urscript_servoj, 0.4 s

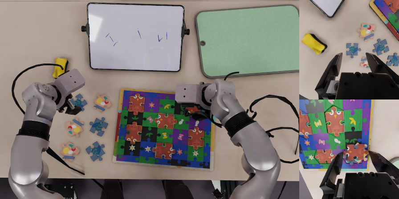R joints -83 -47 78 29 25 28 65, 339 -131 24, 1 29 -96, 99 -10 -2, 67. L joints -83 60 -79 40 -36 35 -65, 354 227 53, 16 -23 -96, -81 -59 1, 63. Camera 151 -1 859, 24 0 -97, -2 -100 -1
servoj([-1.4405, -0.8148, 1.3643, 0.5141, 0.4382, 0.4840, 1.1398]) # right
rq_move(57) # right
servoj([-1.4537, 1.0510, -1.3725, 0.6995, -0.6256, 0.6084, -1.1352]) # left
rq_move(69) # left

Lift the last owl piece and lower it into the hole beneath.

servoj([-1.4618, -0.8432, 1.3589, 0.4784, 0.4483, 0.5161, 1.1542]) # right
rq_move(75) # right
